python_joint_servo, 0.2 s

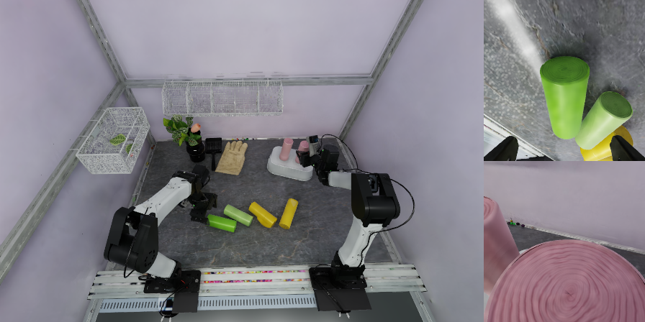R joints -1 111 59 32 -20 -7, 531 -258 141, 89 33 -32, 34 -94 -1, 47. L joints -18 88 60 -61 18 -91, 227 175 93, -9 -29 -95, 96 -29 0, 75. Camera -118 53 870, 63 -1 -78, -2 -100 0
right.servo_j([-0.024, 1.934, 1.028, 0.553, -0.347, -0.117])
right.gripper.move(0.047)
left.servo_j([-0.319, 1.529, 1.039, -1.070, 0.321, -1.596])
left.gripper.move(0.075)

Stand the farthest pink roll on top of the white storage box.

right.servo_j([-0.022, 1.931, 1.026, 0.540, -0.345, -0.121])
right.gripper.move(0.082)
left.servo_j([-0.338, 1.584, 0.937, -0.881, 0.321, -1.633])
